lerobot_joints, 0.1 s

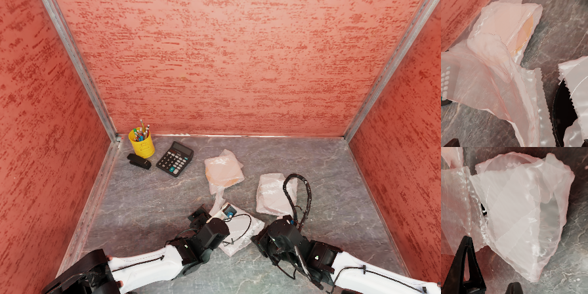R joints 52 66 32 -11 2 94, 207 -56 98, 47 52 -72, -48 -53 -70, 0. L joints -53 82 33 8 -36 12, 288 82 99, 84 -15 -52, -46 -72 -52, 86. Camera -64 66 870, 65 -1 -76, 0 -100 2
{"right_j1.pos": 52.4, "right_j2.pos": 66.1, "right_j3.pos": 32.4, "right_j4.pos": -11.1, "right_j5.pos": 2.1, "right_j6.pos": 93.5, "right_grip.pos": 0, "left_j1.pos": -53.2, "left_j2.pos": 81.7, "left_j3.pos": 33.3, "left_j4.pos": 8.1, "left_j5.pos": -35.5, "left_j6.pos": 11.6, "left_grip.pos": 92}

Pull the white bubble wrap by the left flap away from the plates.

{"right_j1.pos": 52.4, "right_j2.pos": 66.1, "right_j3.pos": 32.4, "right_j4.pos": -11.1, "right_j5.pos": 2.1, "right_j6.pos": 93.5, "right_grip.pos": 0, "left_j1.pos": -51.8, "left_j2.pos": 82.8, "left_j3.pos": 33.4, "left_j4.pos": 10.2, "left_j5.pos": -32.9, "left_j6.pos": 13.3, "left_grip.pos": 92}
